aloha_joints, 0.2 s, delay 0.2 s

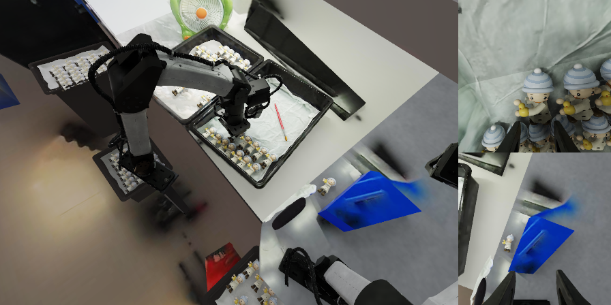R joints -13 77 99 -85 -7 -11, 272 -352 314, 46 1 -89, 0 -100 -1, 42. L joints -36 105 71 -57 0 -11, 260 123 52, -1 0 -100, -41 -91 0, 35. Camera -84 -76 715, 37 23 -90, 53 -85 0
[-0.626, 1.828, 1.237, -0.992, 0.004, -0.198, 0.37, -0.231, 1.344, 1.736, -1.490, -0.120, -0.198, 0.45]

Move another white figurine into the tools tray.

[-0.631, 1.836, 1.211, -0.944, -0.002, -0.203, 0.37, -0.231, 1.344, 1.736, -1.490, -0.120, -0.198, 0.45]
